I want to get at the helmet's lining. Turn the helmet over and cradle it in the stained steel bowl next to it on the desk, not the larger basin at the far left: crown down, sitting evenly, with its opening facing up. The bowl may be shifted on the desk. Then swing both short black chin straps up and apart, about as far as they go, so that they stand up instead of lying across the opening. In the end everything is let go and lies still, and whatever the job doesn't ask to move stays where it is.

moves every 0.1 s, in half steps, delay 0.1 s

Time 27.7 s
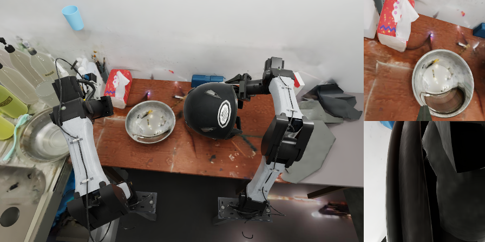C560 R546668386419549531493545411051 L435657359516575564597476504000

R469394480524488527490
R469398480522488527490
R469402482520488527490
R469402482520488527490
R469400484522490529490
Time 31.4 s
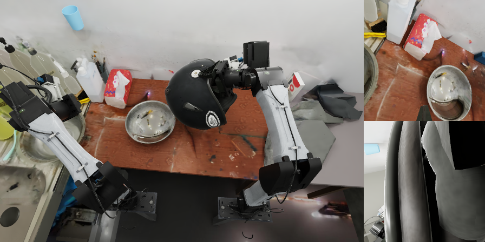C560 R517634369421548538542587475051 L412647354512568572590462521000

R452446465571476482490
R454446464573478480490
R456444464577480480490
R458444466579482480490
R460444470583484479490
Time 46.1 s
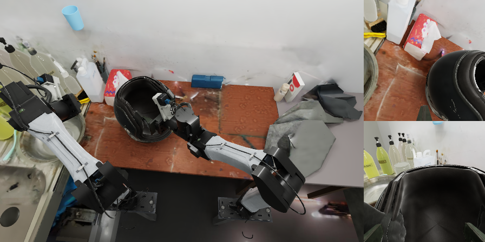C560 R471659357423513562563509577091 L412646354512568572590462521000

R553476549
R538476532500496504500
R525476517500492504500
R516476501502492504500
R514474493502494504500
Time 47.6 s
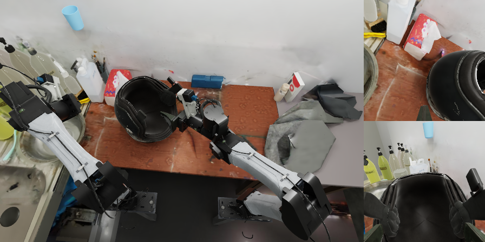C560 R489649354422508562563510577091 L412646354512568572590462521000

R513524477494500496500
R511526477494500496500
R511528477492500494500
R511528477492500494500
R507524484494500496500
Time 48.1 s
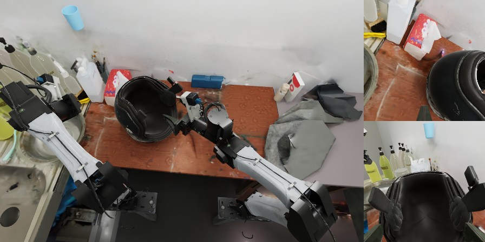C560 R492648350422509562563510577091 L412646354512568572590462521000

R503526488494500496500
R502530492494500496500
R502532494494500496500
R502530494494500496500
R500526492494500496500
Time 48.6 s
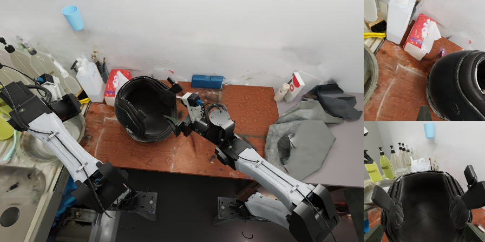C560 R493648349422509562563510577091 L412646354512568572590462521000

R500526492494500496500
R500526494494500496500
R502526494494500496500
R502526494494500496500
R500526494494500496500
R500526494494500496500
R500526494494500496500
R502526494494500496500
R500526494494500496500
R502522494
R502520496
R502520496
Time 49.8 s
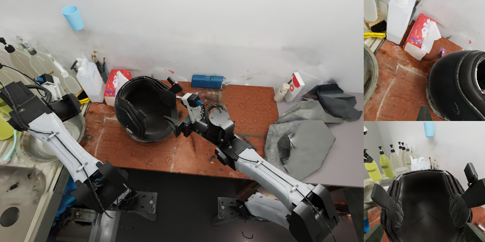C560 R493649349422509562563510577091 L412646354512568572590462521000

R502520496
R502520494
R502520494
R500514496
R500510496
R500510498
R500510498
R500510498
R500510496
R500510498
R500510498
R500508498
R500508498
R500508498
R500508498
R500508498
R500508498
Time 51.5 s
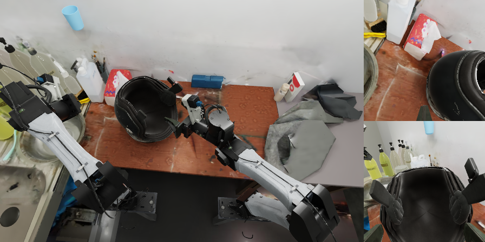C560 R493650349423511562563511577091 L412646354512568572590462521000

R500504498
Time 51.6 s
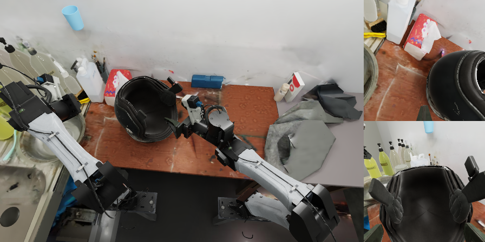C560 R493651349423511562563511577091 L412646354512568572590462521000

done
